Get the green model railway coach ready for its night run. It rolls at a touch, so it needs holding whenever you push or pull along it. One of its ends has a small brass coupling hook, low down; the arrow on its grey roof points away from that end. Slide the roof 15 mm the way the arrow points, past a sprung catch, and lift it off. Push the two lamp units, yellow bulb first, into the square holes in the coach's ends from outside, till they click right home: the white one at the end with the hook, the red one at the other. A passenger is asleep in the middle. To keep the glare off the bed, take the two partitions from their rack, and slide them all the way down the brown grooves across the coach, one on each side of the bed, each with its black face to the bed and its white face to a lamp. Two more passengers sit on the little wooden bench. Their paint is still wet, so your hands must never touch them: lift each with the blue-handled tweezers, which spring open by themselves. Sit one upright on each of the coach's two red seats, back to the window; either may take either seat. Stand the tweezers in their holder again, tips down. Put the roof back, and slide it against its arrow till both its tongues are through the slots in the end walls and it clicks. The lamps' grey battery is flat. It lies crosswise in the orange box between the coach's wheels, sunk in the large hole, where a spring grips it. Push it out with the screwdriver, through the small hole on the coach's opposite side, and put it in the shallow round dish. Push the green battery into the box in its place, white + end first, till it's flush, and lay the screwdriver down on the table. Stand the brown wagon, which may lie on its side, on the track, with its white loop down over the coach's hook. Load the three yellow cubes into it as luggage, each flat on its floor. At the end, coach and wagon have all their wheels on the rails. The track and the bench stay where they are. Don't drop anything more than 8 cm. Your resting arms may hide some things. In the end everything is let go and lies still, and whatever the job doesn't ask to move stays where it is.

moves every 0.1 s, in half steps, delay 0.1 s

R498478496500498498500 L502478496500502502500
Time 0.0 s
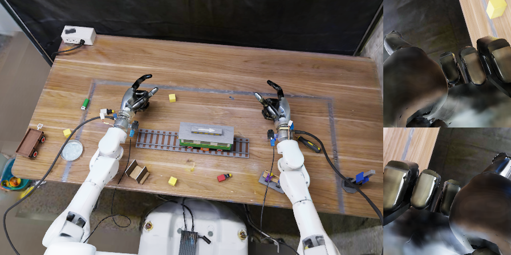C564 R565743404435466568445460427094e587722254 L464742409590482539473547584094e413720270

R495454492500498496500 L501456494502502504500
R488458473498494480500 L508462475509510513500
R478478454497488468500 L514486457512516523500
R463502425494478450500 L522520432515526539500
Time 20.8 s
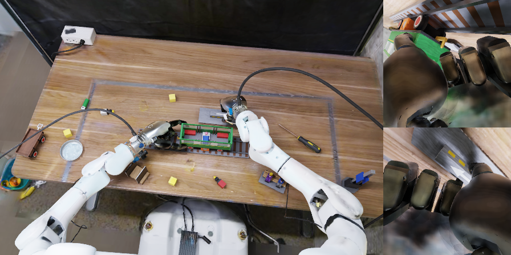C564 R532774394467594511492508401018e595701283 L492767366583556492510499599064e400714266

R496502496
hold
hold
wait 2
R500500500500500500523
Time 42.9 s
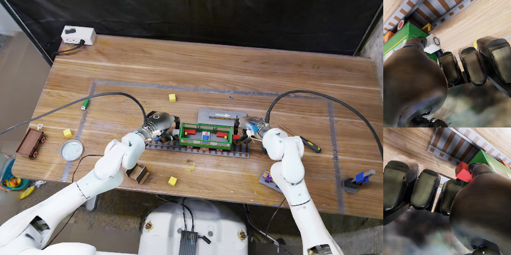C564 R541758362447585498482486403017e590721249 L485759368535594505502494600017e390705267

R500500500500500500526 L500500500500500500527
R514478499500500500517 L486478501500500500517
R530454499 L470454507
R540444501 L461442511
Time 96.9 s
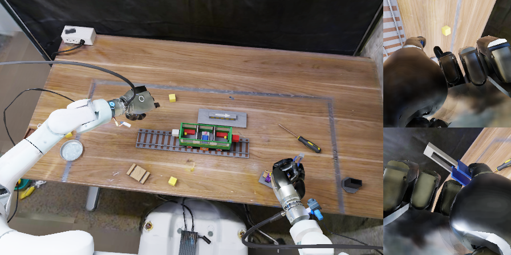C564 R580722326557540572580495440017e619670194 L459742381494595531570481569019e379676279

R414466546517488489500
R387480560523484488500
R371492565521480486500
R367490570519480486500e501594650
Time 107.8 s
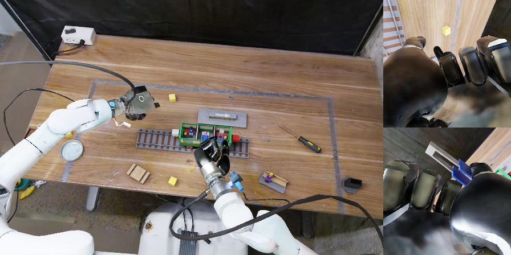C564 R525722341543541580589498454019e598717231 L459742381494595531570481569019e379676279

R595568438496516498500
R595576434494514499500
R595574436494514497500
R591572438494514497500
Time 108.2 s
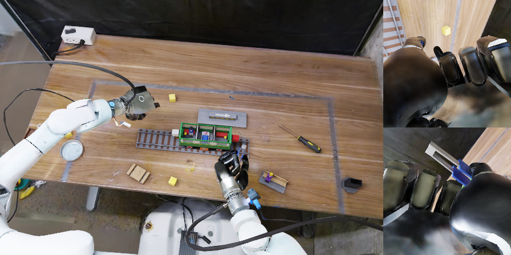C564 R544733331551541575583499444019e610704215 L459742381494595531570481569019e379676279

R570558450496512498500
R551544460496508498500
R526526476
R509512489
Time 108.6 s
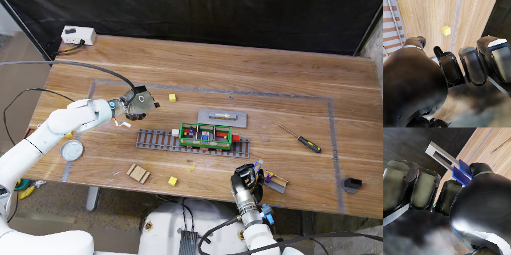C564 R554740324556542571579497439019e615694208 L459742381494595531570481569019e379676279

R502504496
hold
hold
hold
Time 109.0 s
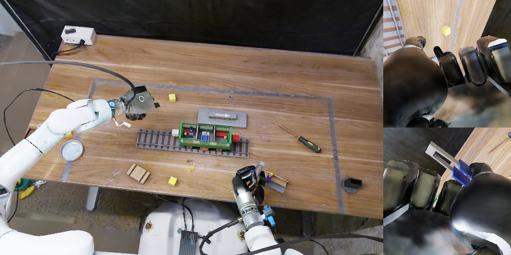C564 R554741324556543571579497439019e616692208 L459742381494595531570481569019e379676279

hold
R523500506
R545500514500498500500
R564500519
R564502517500496496500
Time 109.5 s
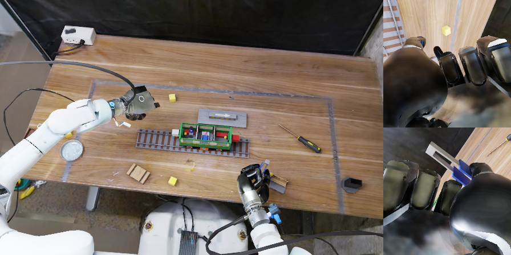C564 R561740327555543572580498440019e618687208 L459742381494595531570481569019e379676279

R557504513
R539506505e498484472
R530508503e491498471
R528512504500500500500
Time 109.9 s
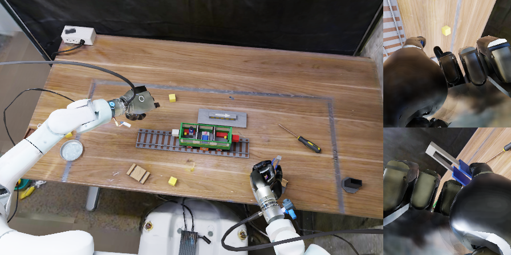C564 R569741329554542573581497442019e620681206 L459742381494595531570481569019e379676279

R529510506
R518508502
R508510501
R502514500
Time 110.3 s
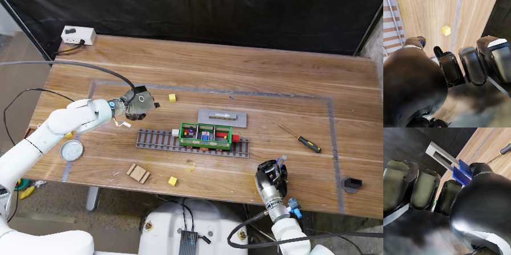C564 R573742330554541573581496442019e620681204 L459742381494595531570481569019e379676279

R500518500
R500516500
R500516502
R498512502
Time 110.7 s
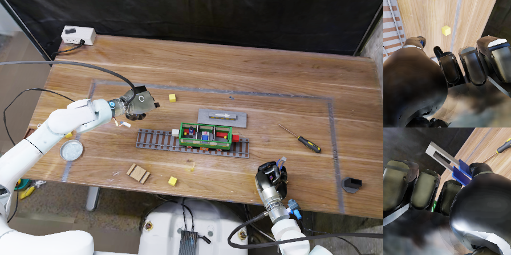C564 R574746330555542573581496441019e619682204 L459742381494595531570481569019e379676279

R498506502
hold
hold
hold
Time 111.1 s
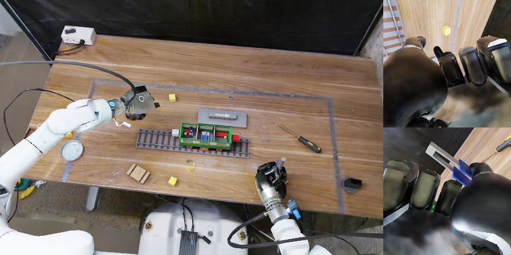C564 R574746330554542573581496441019e619683205 L459742381494595531570481569019e379676279

R498506500
R498514500
R498516500500498502500
R500514500
R502514500
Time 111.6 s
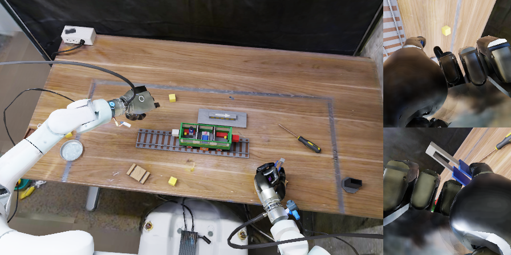C564 R573749330553542574582497442019e619684205 L459742381494595531570481569019e379676279

R500516500
R500514500
R500506500
hold
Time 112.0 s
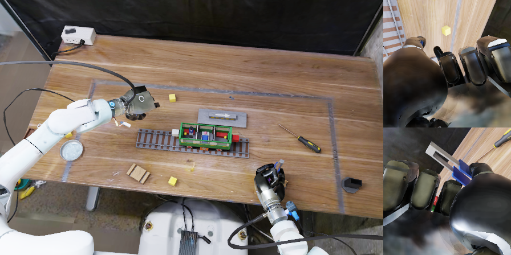C564 R573751330553542573582497442019e618685205 L459742381494595531570481569019e379676279

hold
hold
R500500500500500500493
R500500500500500500493
hold
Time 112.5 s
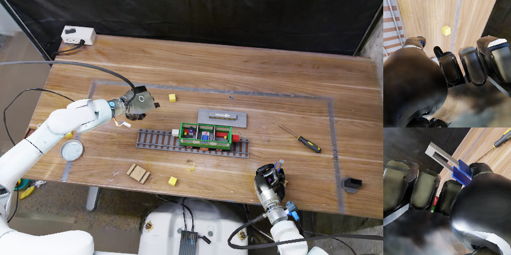C564 R574751330553542573582497442017e618685205 L459742381494595531570481569019e379676279

hold
hold
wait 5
R500474500
R500448500
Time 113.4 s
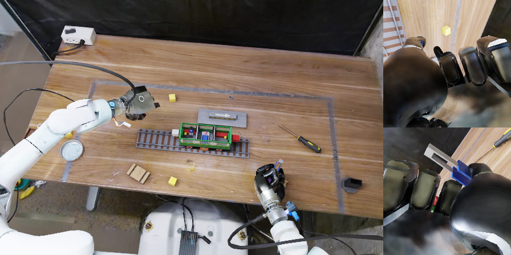C564 R574750330553542573582497442016e619683204 L459742381494595531570481569019e379676279

R498406500
R500384498
R492376503506498499500
R489386507508498499500
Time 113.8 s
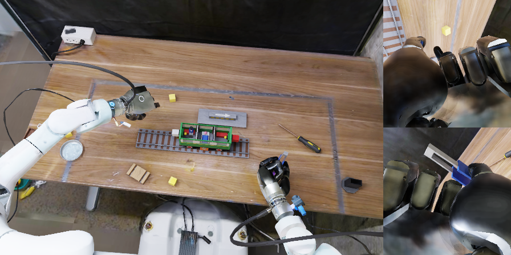C564 R573729331553541574582498443016e620677202 L459742381494595531570481569019e379676279

R466418525518494500500
R446438545530490503500e508530547
R415472565537484505500e511558599
R399488581541482505500
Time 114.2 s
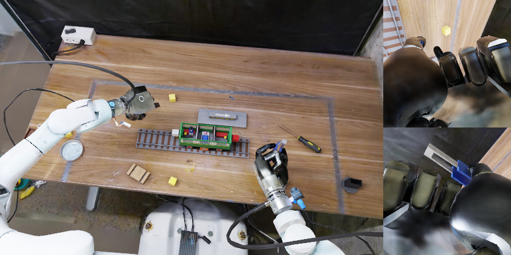C564 R563717338548528583585510448016e620680207 L459742381494595531570481569019e379676279

R388496594524476500500
R376492605512472497500e464612599
R367488616487470493500e462602616
R370484618467470491500
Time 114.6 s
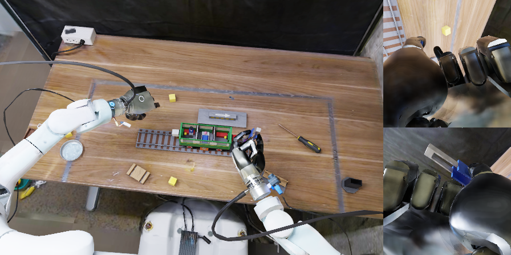C564 R544722352535526590592509461016e618695226 L459742381494595531570481569019e379676279

R390470598467472491500
R412460580475478492500
R452476552492488495500
R481504532
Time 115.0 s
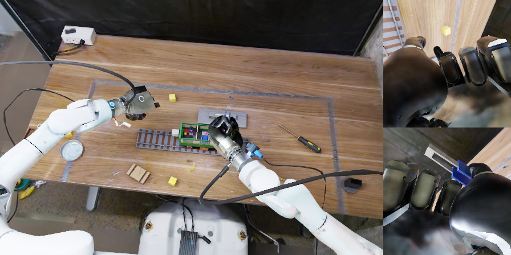C564 R528720366524541588597498474016e611705245 L459742381494595531570481569020e379676279

R495522508
R496514498
hold
hold
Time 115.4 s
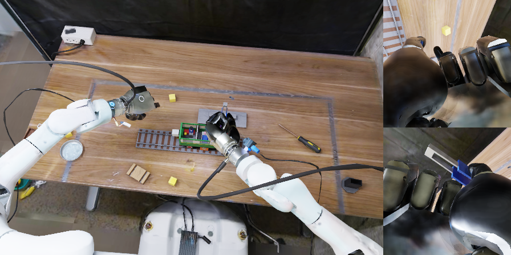C564 R527723367524541588597497475016e610706248 L459742381494595531570481569020e379676279

hold
R500520498498500500500
R498540498
R498556496
R497556494
R500548496
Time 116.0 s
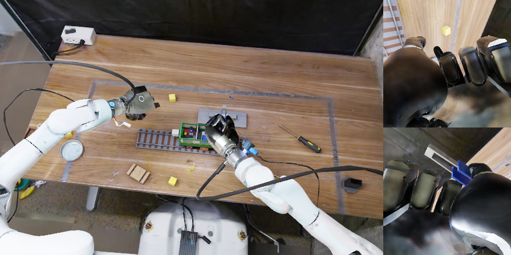C564 R527730367524541588597497475016e609707247 L459742381494595531570481569020e379676279

R500530498
R500524500
R500522502
R502524502
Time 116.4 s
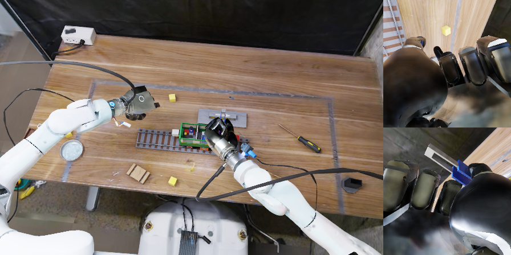C564 R527735368524541588597497475016e609708246 L459742381494595531570481569020e379676279

R502522500
R500518500
R500516502
R503516506
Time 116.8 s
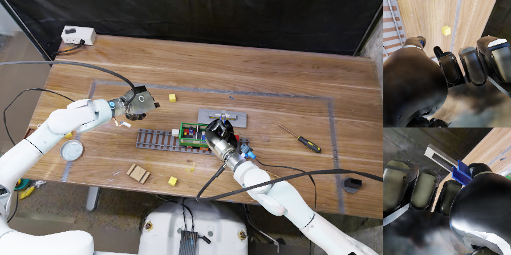C564 R527738368524542588597497475016e608708245 L459742381494595531570481569020e379676279

R504512506
R502508502
hold
hold
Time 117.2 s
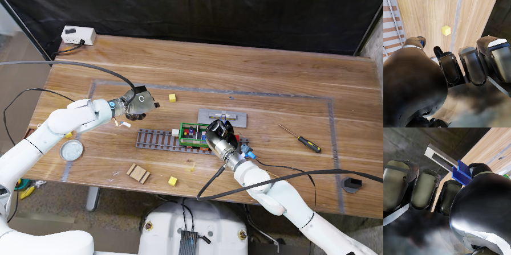C564 R528740369524542587597497475016e608708245 L459742381494595531570481569020e379676279

hold
hold
R500500500500500502508
R500500500500500502508
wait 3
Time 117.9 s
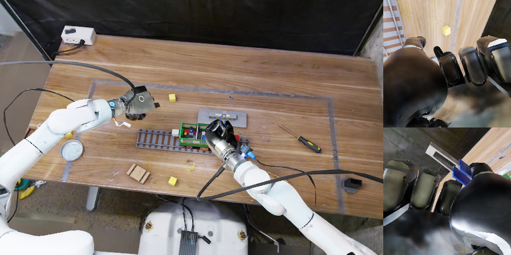C564 R528740369524542588597498475019e608709245 L459742381494595531570481569020e379676279

hold
R502500500
R504500500
hold
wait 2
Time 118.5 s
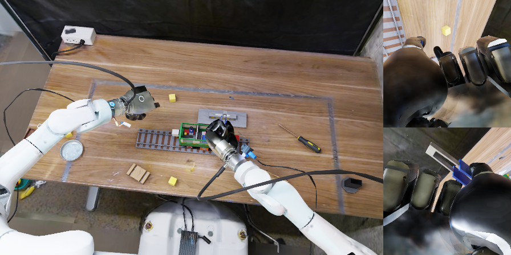C564 R528740369524542588597498475019e609708245 L459742381494595531570481569020e379676279

hold
R502488500
R504476500
R502452500
R502438502
R504430504
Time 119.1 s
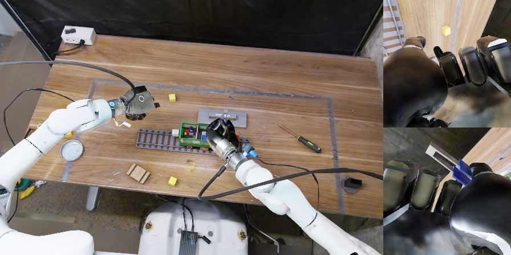C564 R528734368523544587597498475019e610707245 L459742381494595531570481569020e379676279

R506434505
R526458494
R545478482
R579502459500504498500
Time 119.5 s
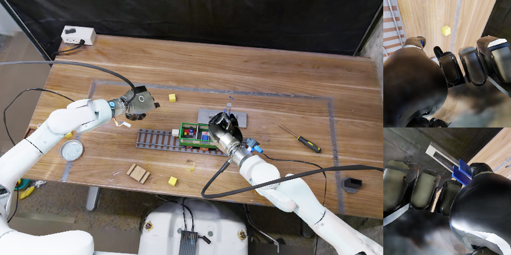C564 R532724367523542588597499475019e614700243 L459742381494595531570481569020e379676279

R603512441498506498500
R618518430498506496500
R622526423496504494500
R625532417494504495500e497456344
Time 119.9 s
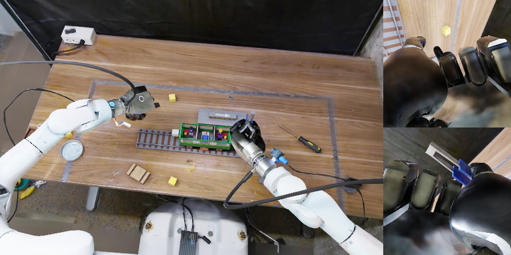C564 R551724358526541587596499472019e622686226 L459742381494595531570481569020e379676279

R643530410496506496500e470486318
R666530403494510499500e456490309
R676532403494514499500
R663530412494516499500
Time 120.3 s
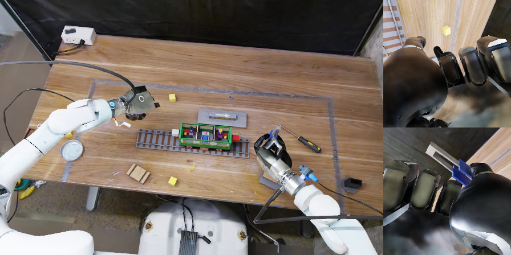C564 R575726343528541587595498470019e618681201 L459742381494595531570481569020e379676279

R638522422496512500500
R634516426498510500500
R636516426498510500500
R636514426498510498500
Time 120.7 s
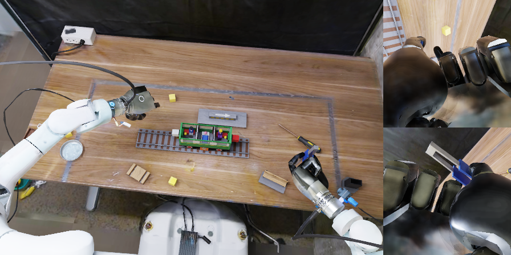C564 R599729329531542585594498466019e610677183 L459742381494595531570481569020e379676279

R634512428498510498500
R623512435498508498500e471502470
R611514442500508500500e480506480
R581530461502508500500
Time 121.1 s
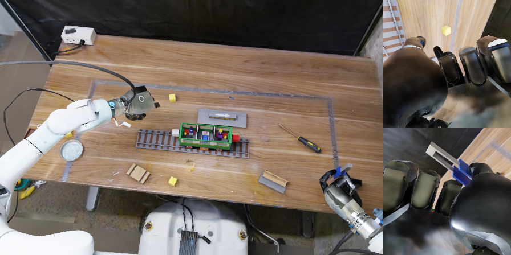C564 R622731316535543583593498463019e606676177 L459742381494595531570481569020e379676279

R554548475
R521562488
R508562497
R498536502e509508515
